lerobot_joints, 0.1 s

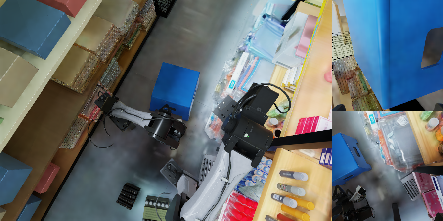R joints 15 78 99 -85 7 13, 275 -176 783, 45 0 -89, 0 -100 0, 92. L joints -71 156 55 -10 -57 -23, 207 83 300, 73 47 -50, -45 -23 -86, 91. Camera 30 -104 1359, 17 17 -97, 71 -71 0
{"right_j1.pos": 14.9, "right_j2.pos": 77.7, "right_j3.pos": 98.9, "right_j4.pos": -84.7, "right_j5.pos": 7.3, "right_j6.pos": 13.4, "right_grip.pos": 100, "left_j1.pos": -70.5, "left_j2.pos": 156.2, "left_j3.pos": 54.9, "left_j4.pos": -10.3, "left_j5.pos": -56.6, "left_j6.pos": -23.1, "left_grip.pos": 99}

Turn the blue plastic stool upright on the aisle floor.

{"right_j1.pos": 14.9, "right_j2.pos": 77.7, "right_j3.pos": 98.9, "right_j4.pos": -84.7, "right_j5.pos": 7.3, "right_j6.pos": 13.4, "right_grip.pos": 100, "left_j1.pos": -70.6, "left_j2.pos": 154.1, "left_j3.pos": 54.8, "left_j4.pos": -11.6, "left_j5.pos": -59.2, "left_j6.pos": -23.1, "left_grip.pos": 100}
